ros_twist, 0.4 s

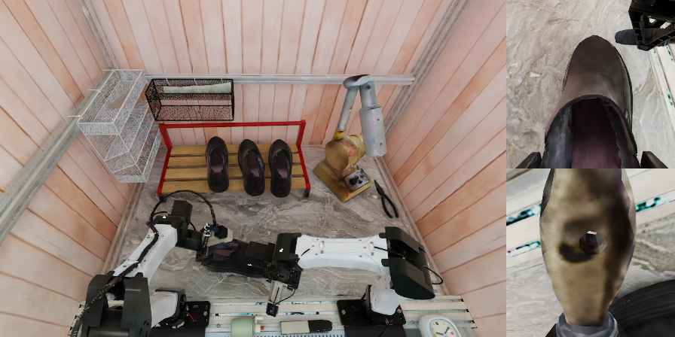R 82 -22 71, 0 -5 -100, 35 94 -5, 33. L 169 151 116, -1 -83 -56, -100 0 1, 68. Camera -120 78 871, 64 -2 -77, -1 -100 1

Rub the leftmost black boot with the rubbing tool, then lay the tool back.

right_twist: {linear: {x: -0.001, y: 0.000, z: 0.001}, angular: {x: 0.00, y: 0.00, z: 0.00}}
right_gripper: {position: 0.000}
left_twist: {linear: {x: 0.000, y: 0.000, z: 0.000}, angular: {x: 0.00, y: 0.00, z: 0.00}}
left_gripper: {position: 0.027}
